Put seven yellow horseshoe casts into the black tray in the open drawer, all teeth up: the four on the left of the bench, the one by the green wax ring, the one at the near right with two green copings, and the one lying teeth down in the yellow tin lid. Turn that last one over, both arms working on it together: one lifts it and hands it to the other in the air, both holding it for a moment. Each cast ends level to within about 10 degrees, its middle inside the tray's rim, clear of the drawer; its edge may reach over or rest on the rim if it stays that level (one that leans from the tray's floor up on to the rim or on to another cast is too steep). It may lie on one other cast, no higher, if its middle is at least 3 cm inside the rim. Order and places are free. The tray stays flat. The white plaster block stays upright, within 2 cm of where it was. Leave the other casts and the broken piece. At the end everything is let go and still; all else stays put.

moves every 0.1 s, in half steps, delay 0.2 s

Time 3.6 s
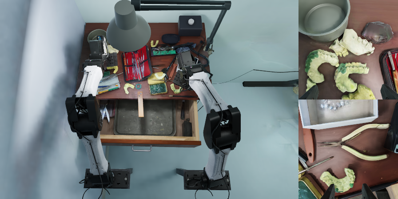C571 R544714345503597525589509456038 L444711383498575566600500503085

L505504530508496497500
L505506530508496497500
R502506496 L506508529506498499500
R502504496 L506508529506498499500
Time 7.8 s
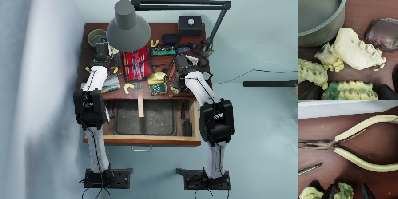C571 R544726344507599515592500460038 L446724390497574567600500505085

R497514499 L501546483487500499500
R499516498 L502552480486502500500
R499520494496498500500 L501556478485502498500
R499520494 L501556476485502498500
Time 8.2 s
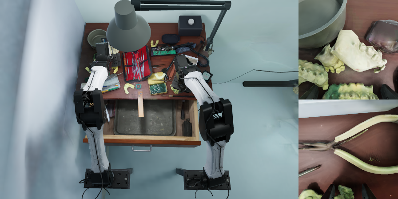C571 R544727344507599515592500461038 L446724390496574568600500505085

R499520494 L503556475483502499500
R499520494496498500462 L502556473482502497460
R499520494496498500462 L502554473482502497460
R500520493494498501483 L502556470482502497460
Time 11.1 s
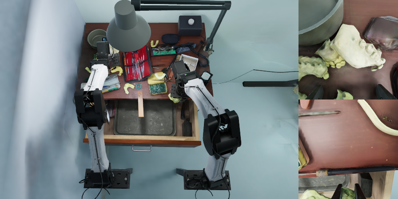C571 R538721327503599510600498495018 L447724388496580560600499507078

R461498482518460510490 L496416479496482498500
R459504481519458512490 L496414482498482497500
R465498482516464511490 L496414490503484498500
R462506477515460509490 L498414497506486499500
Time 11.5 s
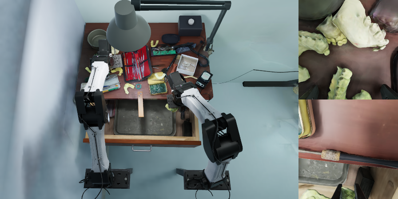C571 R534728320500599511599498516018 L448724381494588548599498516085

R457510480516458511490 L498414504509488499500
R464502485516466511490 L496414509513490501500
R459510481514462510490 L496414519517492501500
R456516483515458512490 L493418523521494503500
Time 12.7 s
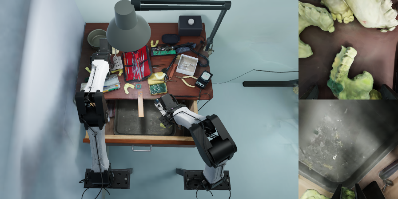C571 R523748306492599512578499562018 L448723376493592540598498522085

R467536500501474509490 L496424528520498502500
R467534504501478509490 L498444523517500501500
R469520507501482509490 L500474514510500501500
R468510513504488510490 L499490506
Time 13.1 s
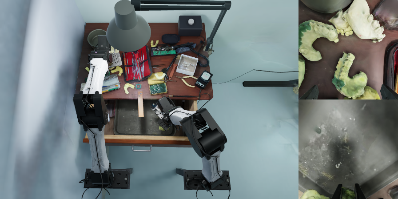C571 R521758303493599507570500571018 L448714379491588547597498522085

R469506515506490510490 L499494503
R471508511504492510490 L499494503
R475510506503492508490 L499494503
R476506508503494508490 L499494503
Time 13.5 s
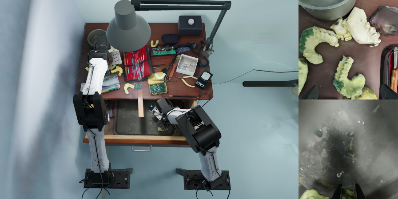C571 R519762304492599507567500574018 L448714379491587548597498522085

R475502509504496510490 L499494503
R475502509504496510490 L499496503
R476504508504496510490 L499496503
R476500508501496509490
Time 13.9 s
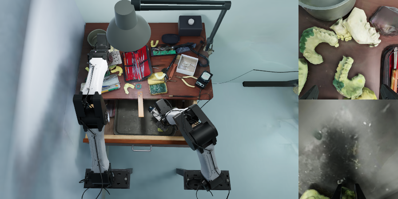C571 R519765304492599507566500575018 L448714380491587548597498522085

R478494507501498509490
R479490508503498508490
R482490502501498509490
R482492502501498509490
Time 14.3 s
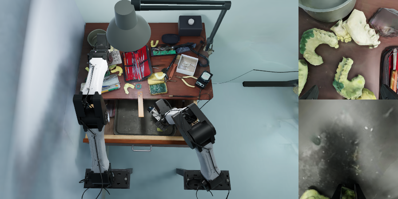C571 R518766304491599507566500575018 L448713380491587549597497522085

R485492502501498509490
R485492502500498507490
R486492500500498507490
R486492500500498507490
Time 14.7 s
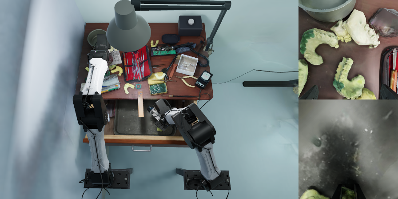C571 R517766304491599507566500575018 L448713380491587549597497522085

R486490500500498507490
R486490500500498507490
R486490500500498507490
R486490500500498507490
R486490500500498507490
R486492500500498507490
R489492502
R493492504
R496492505
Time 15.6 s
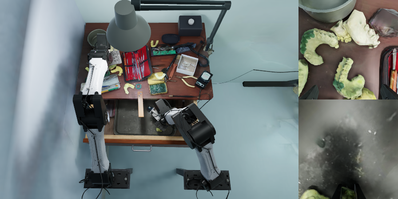C571 R516766304489599506565503576018 L448713380491587549597497522085

R496492505
R496492505
R496492505
R497492507
R497492507
R496492505
R498492504
R498492504
R498492504 L502520499496504500500
R498492504 L501540497493508500500
R498492504 L501558497488510500500
R498492504 L501576494486512500500
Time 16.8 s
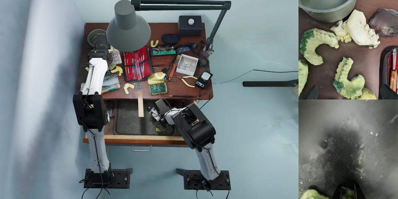C571 R516766304488599506565503576018 L448713380491587549598498522085

R498492504 L503590493483510499500
R498492504 L504602491480508498500
R498492504 L504600488482506497500
R498492504 L503588489485506498500
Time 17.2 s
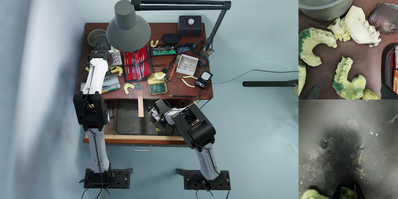C571 R516766304488599506565503576018 L448718379492588546598500519085

R498494504 L502572492486504497500
L503568493488504496500
R503504498499500498528 L503566493488504496500
R504510495497500499528 L503558493489504497500
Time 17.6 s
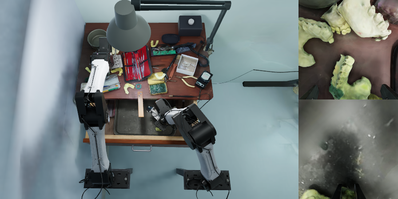C571 R516765305488599507565503576018 L448723379492590543598500518085

R504510495497500499523 L504550495491504496460
R504508495 L504548495491502496460
R506510494 L502548496491502496460
R506510494 L501548494491502496460
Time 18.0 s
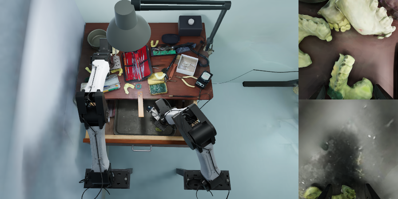C571 R515764305487599507565503576045 L448724378492590543598500517059

R507508496 L501548494491502496460
R506510494 L502548496492502498460
R508492495 L502548496492502498490
R511476495499502498500 L501548494491502496490
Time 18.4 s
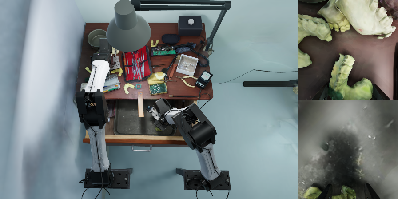C571 R515764305487599507565503576045 L448724378492590543598500517059

R516448499503500501518 L500548496491502496490
R521426503504500502518 L500548496491502496490
R520446502501500502510 L501548494491502496490
R522446505501500502500 L502548496491502496490
R524448501498500501500 L504548495491502496490
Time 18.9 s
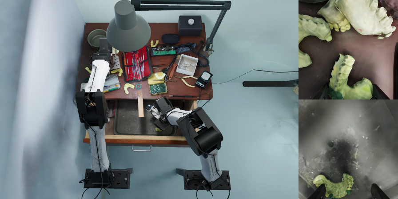C571 R515753307484598513564501577062 L448724378492590543598500517059

R525436503501500502500 L502548496492502498490
R518424514503500505500 L502548496492502498490
R513424520505500504500 L501548494491502496490
R509426522502500503500 L500548496491502496490
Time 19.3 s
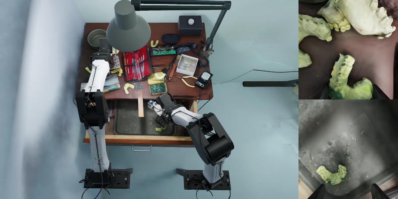C571 R517742309481597517563499577062 L448724378492590543598500517059

R504446518 L500548496491502496490
R505444527502500503500 L501548494491502496490
R506442532502500503500 L502548496491502496490
R506430543506500506500 L502548496491502496490
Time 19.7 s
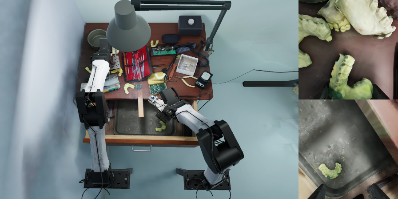C571 R516732313478596520563498578062 L448724378492590543598500517059

R503440538506500506500 L502548496491502496490
R502446548506500506500 L502548496491502496490
R502454556506498506500 L502548496492502498490
R504452571507498507500 L502548492492502498490
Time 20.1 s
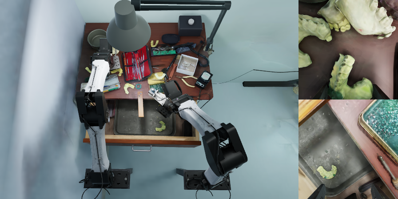C571 R516722319475594524562497578062 L448724379492590543598500517059

R505472556503500505500 L501548487490502499490
R506496558500498504500 L501548487489502497490
R504512563496498505500 L501548487489502497490
R504512582500498507500 L501548487489502497490
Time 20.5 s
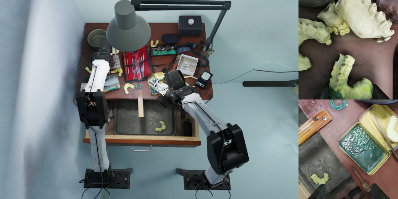C571 R516712329471591530562494578062 L448724379492590544598500517059

R505510568500500507500 L501548487489502497490
R503510569501498506500 L501548487489502497490
R500512571501496509500 L501548487489502497490
R501514580501496509500 L502546485489502497490
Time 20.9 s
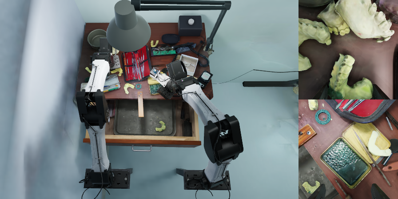C571 R516710340467589532562494579062 L448724380492590544599500517059

R505520553499498506500 L501548483489502497490
R505522542498498504500 L502546485489502497490
R502522537498498504500 L501546483489502497490
R500520545499500506500 L501546483489502497490
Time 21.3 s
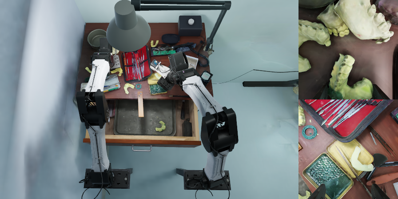C571 R516709349463586535560494579062 L448724380492590544599500517059

R506522543 L501546483489502497490
R509524532495502503500 L501546483489500497490
R508526528495500503500 L501546483489500497490
R508528524 L501546483489500497490
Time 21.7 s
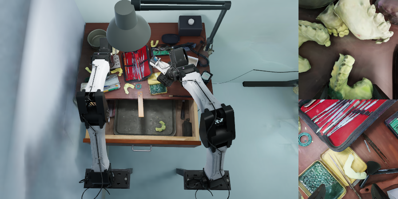C571 R515708355461585536560493580062 L448724380492589544599500517059

R506528525497500502500 L501546483489500497490
R507528526 L501546483489500497490
R507528526497502502500 L501546483489500497490
R508526524 L501546483489500497490
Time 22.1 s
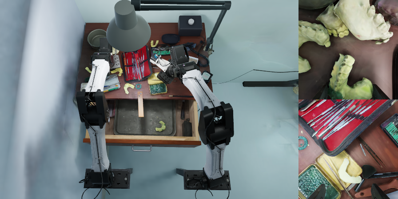C571 R515708358460584537559493580062 L448724380492589544599500517059

R510528515 L500546481489500497490
R509528511 L502546480487500499490
R507528512 L502546480487500499490
R507528512 L502546480487500499490
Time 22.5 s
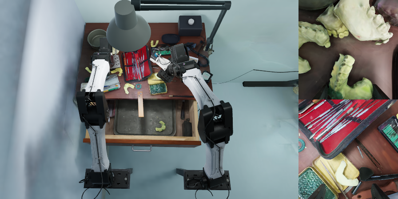C571 R515707359459583537559493580062 L448724380492589544599500517059

R507528512 L502546480487500499490
R508530509 L502546480487500499490
R508530509494502501500 L502546480487500499490
R507528507 L502546480487500499490
R507520507 L502546480487500499490
R504516507 L502546480487500499490
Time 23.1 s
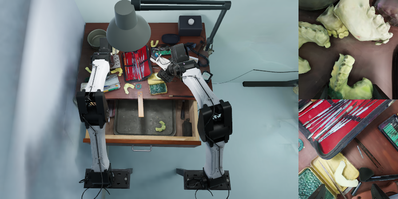C571 R515709360459584536560494580062 L448724380492589544599500517059

R504516507 L502546480487500499490
R504516507 L502546480487500499490
R504516507 L502546480487500499490
R504516507 L502546480487500499490
R506516506 L502546480487500499490
R504510502 L502546480487500499490
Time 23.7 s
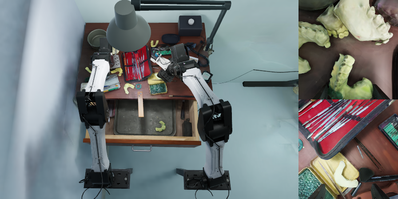C571 R515710360459584536560495580062 L448724380492589544599500517059

R501504502 L502546480487500499490
L502546480487500499490
L502546480487500499490
L501516487492500498490
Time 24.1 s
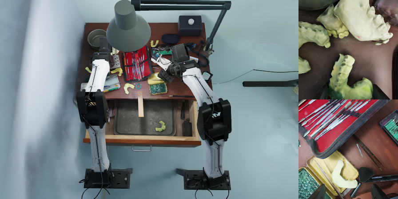C571 R516711361459584535560496580062 L448724380492589545599500517059

L500488493496500498490
L502472496499500498490
L501444502503502501490
L500416512510502501490
L500402519514500500490
L503396498513510501490
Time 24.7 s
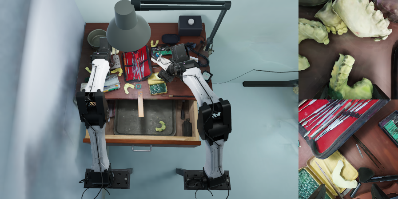C571 R516711361459584535560496580062 L449722380494590543599500516059

L507396470507520503490
L509408440505530504490
L509406428509534504490
L508410426515536502490
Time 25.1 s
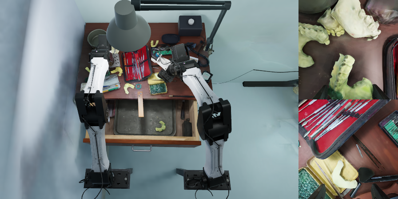C571 R516711361459584535560496580062 L450718375496591540600500509059

L509416435523538502490
L507426465524530501490
L509434466525530503490
L512438462527532502490
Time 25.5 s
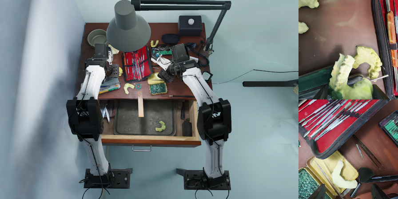C571 R516711361459584535560496580062 L451715359503593537600500492059

L510442451523530502490
L511438450524532501490
L511436453529534501490
L512446443526536500490
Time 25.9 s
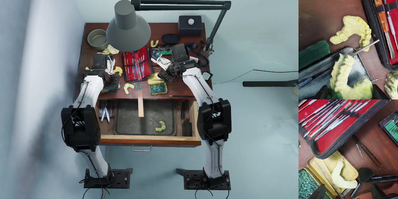C571 R516711361459584535560496580062 L452716349508592538598500478059

L513454438524538501490
L515458441526538500490
L516464438524538501490
L514458465523528500490
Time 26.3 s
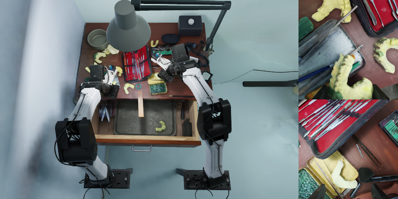C571 R516711361459584535560496580062 L453717335515591538593500462059

L514466470523530500490
L514478465523532500490
L514494444521536499490
R501508502 L517508449520538502490
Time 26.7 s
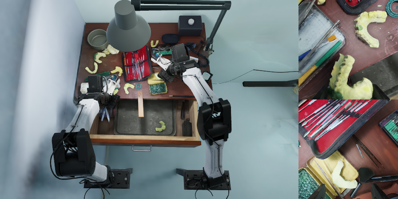C571 R516711361459584535560496580062 L455719325521590538586501449059

R501518502498498501500 L520516464522538501490
R499526503 L522524475524540501490
R499530503497498499500 L520534490524538501490
R502528503 L518544503524536501490
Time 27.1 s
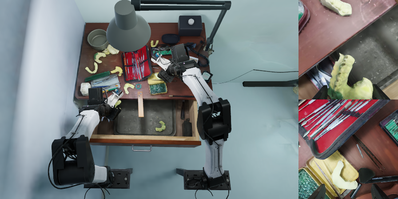C571 R516713361459584534560497580062 L457727313527590534576501435059

R502524503498496501500 L518554514522536501490
R500514504 L513534518519526500490
R501516502 L514532526521526499490
R504516502499498498500 L516536533522526501490
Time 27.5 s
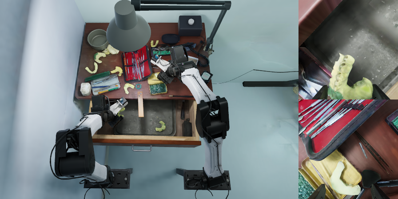C571 R515718361458585532559499581062 L459739309532590530565503424059

R506518501 L517552532519528500490
R506522499496500498500 L519554530516526499490
R506522499 L517538539519524500490
R506518499 L518522548521522499490
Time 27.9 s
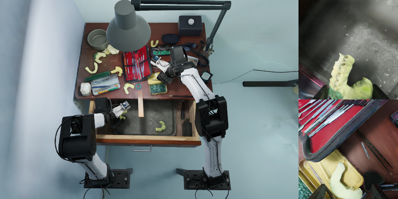C571 R515720361458585531559499581062 L460751309534590528556504417059

R506512499 L515500550521516499490
R506510499 L516496544519514497490
R505512497 L513496536515510498490
R507514496496500498500 L515502531512510497490
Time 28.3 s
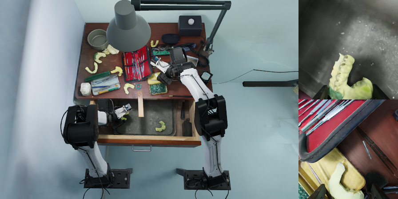C571 R515721361458585531559499581062 L460757312535589529550508414059

R506516494 L515500528510508496490
R507516493 L515496528511506495490
R506510494 L514494526511506495490
R507504496 L511496526511506495490
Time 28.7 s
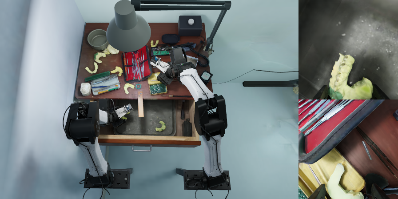C571 R515722361458586530559500581062 L461761313535589528548509413059

R507504496 L511496526510504496490
R507504496 L511492526510504496490
R507504496 L509490522508504497490
R507504496 L508490516506502499490
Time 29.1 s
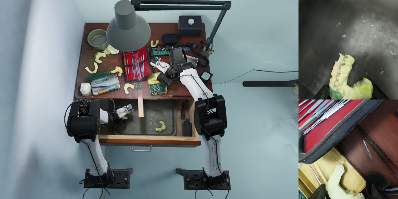C571 R515722361458586530559500581062 L461762315537588530547510412059

R507504496 L509490514
R507504496 L507490512
R507504496 L507490512
R507504496 L507490512
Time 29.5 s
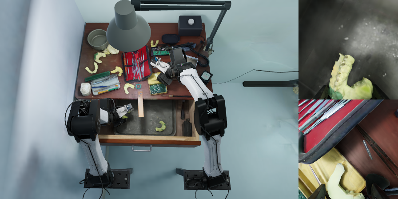C571 R515723361458586530559500581062 L461762315537588530547510412059

R505504497 L506490510
R503504498 L505490511
R503502498 L502490511
R503502498 L502490511
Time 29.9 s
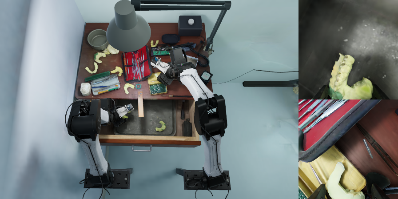C571 R515723361459586530559500581062 L462762315537588530546511412059

R503502498 L502490511
R503502498 L502490511
R503502498 L502490511
R503502498 L502490511
R503502498 L502490511
R503502498 L503492508
R503502498 L501492506
L501492506
L500492504
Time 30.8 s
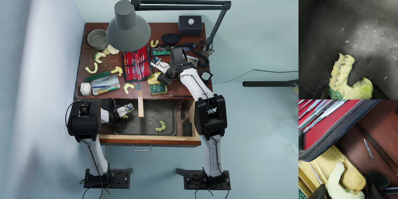C571 R516723361459586530558500581062 L462762316537588531546511412059

L500492504
L500492504
L500492504
L500492504
L500492504
L500492504
L501496502502500499533
L502500499500500500533
R500502500500500500460 L502500499500500500528
R500502500500500500460 L501502494
R499502498500500500460 L500502496
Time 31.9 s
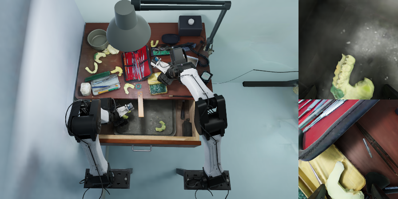C571 R516723361459586530559500581045 L462762316538587531546512412091

R497500499501500502460 L500502496
R496500500501500502460 L500502496
R497498502501500502460 L500502496
R498468501505500504490 L500490493
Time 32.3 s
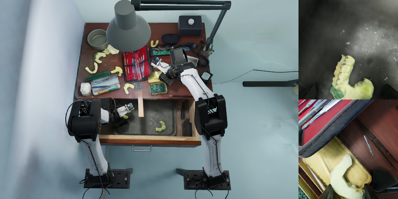C571 R516723360459587529559501581042 L462762316538587531546512412091

R501438502506500506490 L499480491
R503416501509502506490 L500472488500500500500
R504400491503506517490 L505456482499498491500
R500386486502510529490 L509444473498498485500
R494392475495516541490 L520436468495496470460
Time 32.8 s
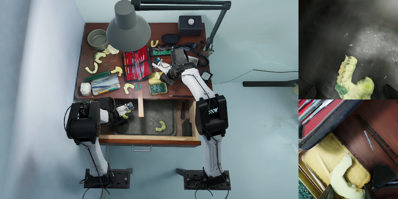C571 R518721359460587527560503580042 L462757317537586534546514412091

R489410464488518548490 L530432469494494457460
R479430459483518551468 L534434472490492447465
R472442459482518554500 L541434472487492442485
R464444461483518556500 L544430477488492439493
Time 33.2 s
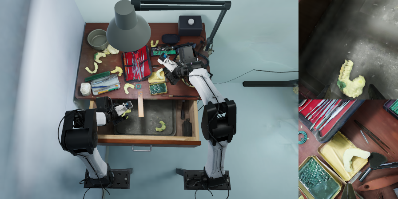C571 R521712353449582526566518573000 L465746315549579536549509413045

R500500500500500500500 L500500500500500500500
R500500500500500500500 L500500500500500500500
R501496509505498497500 L494510499
R494500499 L499506498
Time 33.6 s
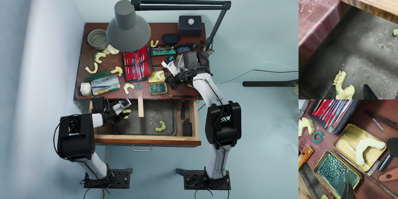C571 R521713349442579522568531566000 L468740315558573537552502415038

R494498499 L499506498
R494494501 L499506498
R494494501 L499506498
R493492504 L499506498
